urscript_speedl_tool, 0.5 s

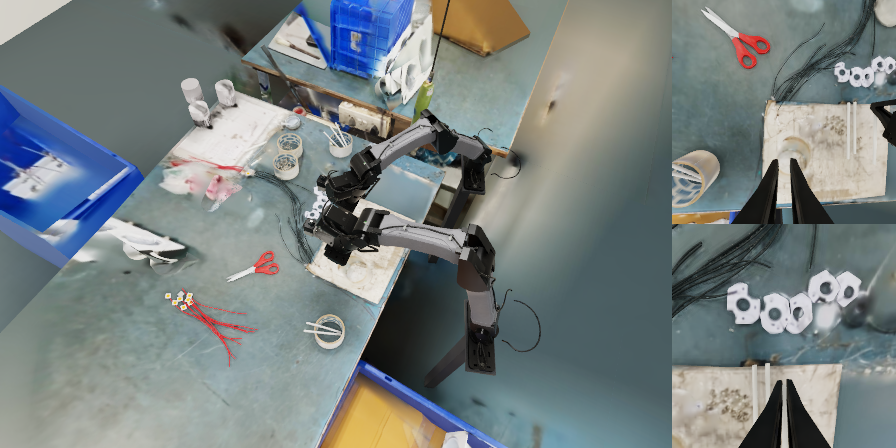R 23 1111 757, -28 94 20, 41 -7 91, 6. L -8 1011 536, -33 91 27, 42 -11 90, 14. Camera 1161, 0 85 52, 100 0 0

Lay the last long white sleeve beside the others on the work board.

speedl(in_tool([-0.001, -0.003, 0.006, 0.00, 0.01, 0.01]), a=5) # right
rq_move(250) # right
speedl(in_tool([0.000, 0.000, 0.000, 0.00, 0.00, 0.00]), a=5) # left
rq_move(220) # left
